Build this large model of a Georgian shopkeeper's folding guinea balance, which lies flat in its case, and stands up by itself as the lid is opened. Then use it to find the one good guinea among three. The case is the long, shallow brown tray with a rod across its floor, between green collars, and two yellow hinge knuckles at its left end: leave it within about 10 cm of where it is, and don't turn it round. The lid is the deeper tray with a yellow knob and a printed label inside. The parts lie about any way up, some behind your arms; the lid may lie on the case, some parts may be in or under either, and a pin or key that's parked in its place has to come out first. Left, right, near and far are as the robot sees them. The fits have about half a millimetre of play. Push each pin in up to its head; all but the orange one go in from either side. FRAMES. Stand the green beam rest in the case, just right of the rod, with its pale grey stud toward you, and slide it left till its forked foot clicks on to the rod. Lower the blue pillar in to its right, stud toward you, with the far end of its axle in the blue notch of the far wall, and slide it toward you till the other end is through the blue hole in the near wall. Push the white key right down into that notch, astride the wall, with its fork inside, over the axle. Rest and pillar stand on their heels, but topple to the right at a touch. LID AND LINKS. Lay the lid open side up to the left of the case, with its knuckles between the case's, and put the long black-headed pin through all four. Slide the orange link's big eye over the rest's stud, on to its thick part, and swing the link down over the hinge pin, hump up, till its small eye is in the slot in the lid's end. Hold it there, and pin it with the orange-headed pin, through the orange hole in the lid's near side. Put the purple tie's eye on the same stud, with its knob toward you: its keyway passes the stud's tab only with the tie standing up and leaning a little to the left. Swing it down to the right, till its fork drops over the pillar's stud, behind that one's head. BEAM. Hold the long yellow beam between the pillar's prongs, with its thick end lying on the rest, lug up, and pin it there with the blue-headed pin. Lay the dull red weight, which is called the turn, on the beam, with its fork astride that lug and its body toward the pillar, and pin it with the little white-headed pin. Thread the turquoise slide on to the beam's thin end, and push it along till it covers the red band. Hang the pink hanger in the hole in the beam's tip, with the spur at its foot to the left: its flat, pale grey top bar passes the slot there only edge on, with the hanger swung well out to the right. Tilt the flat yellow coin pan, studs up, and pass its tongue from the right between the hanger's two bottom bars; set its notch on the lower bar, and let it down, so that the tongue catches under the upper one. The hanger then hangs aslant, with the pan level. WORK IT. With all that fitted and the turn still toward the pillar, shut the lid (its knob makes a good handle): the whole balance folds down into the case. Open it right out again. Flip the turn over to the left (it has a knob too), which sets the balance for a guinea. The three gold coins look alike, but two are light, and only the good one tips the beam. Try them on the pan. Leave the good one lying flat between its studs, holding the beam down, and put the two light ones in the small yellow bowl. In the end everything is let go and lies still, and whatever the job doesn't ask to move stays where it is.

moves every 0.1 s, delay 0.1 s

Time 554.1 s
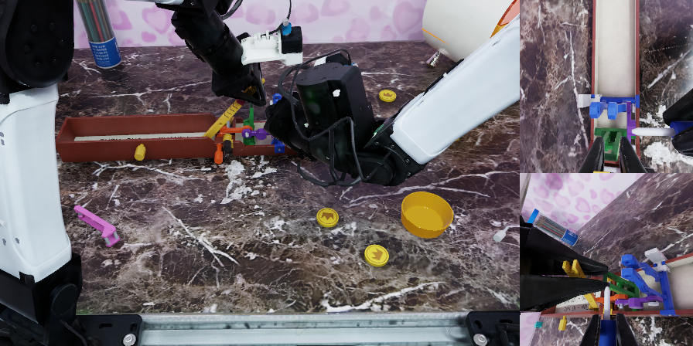C545 R502604389456535583569572506012 L497605399548586514499517401015

R516511486498503495500
R515514488498503494500
R514515489497503494500
R513515489497503494500
R513514489498503494500
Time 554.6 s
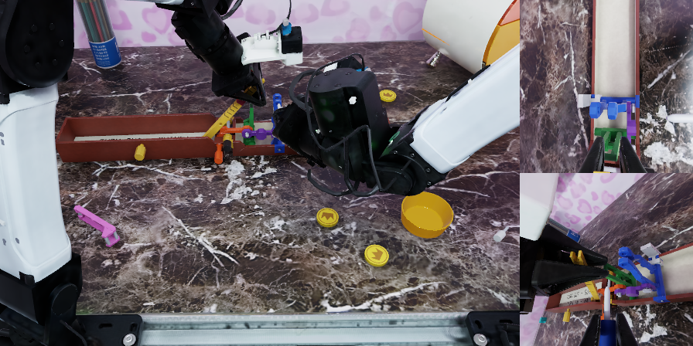C545 R505603385456534583568573506012 L497605399548586514499517401015

R514515488497503493500
R513517491497502493500
R512517494497502493500
R510518496497502492500
R509519496497502492500
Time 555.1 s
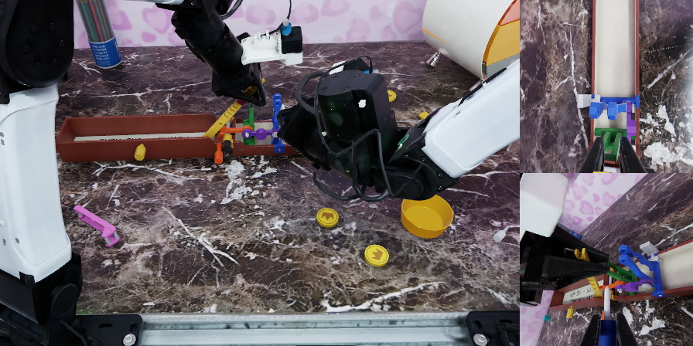C545 R506602383456533583567574506012 L497605399548586514499517401015

R509518496497502492500
R509518496497502492500
R508517497497502493500
R506513497498502495500
R503508499499501497500
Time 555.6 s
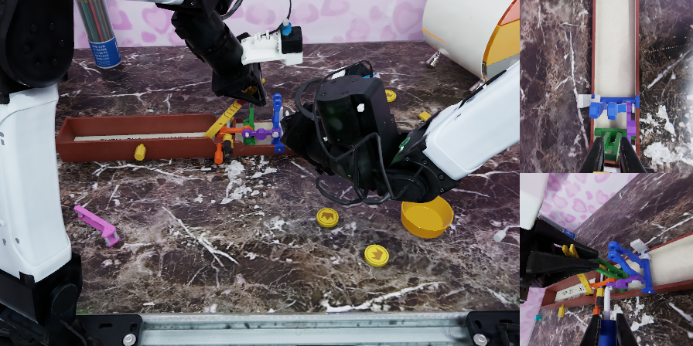C545 R508605383459537583571571503012 L497605399548586514499517401015

R501505499
R500504500
R500503500
R500503500
R500502500
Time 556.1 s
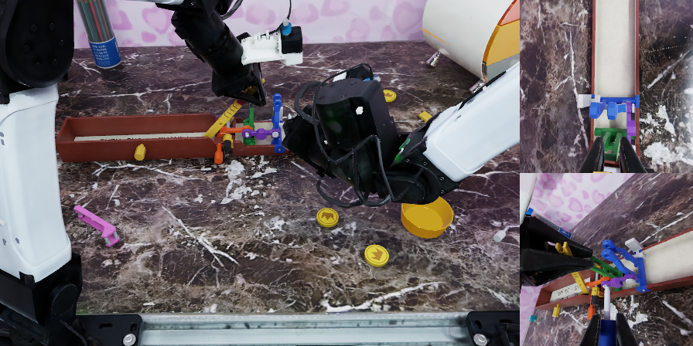C545 R509606382460538584572570503012 L497605399548586514499517401015

hold
hold
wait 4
L498498499500500500505
L495496499500500500505
L492494499500500500508
